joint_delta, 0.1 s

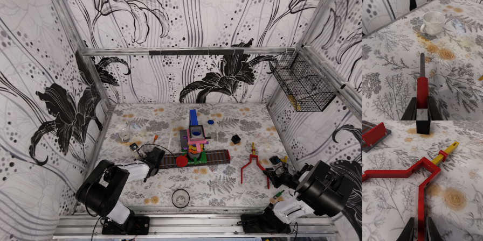R joints -48 90 26 -14 -49 -76, 240 -389 23, 66 39 -64, 52 -85 2, 18. L joints -27 90 32 -8 -49 -60, 310 293 60, 61 55 -57, 67 -74 0, 14. Camera -129 58 897, 64 0 -77, -1 -100 -1

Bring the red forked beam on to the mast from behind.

R500500500500500500498 L500500500500500500486
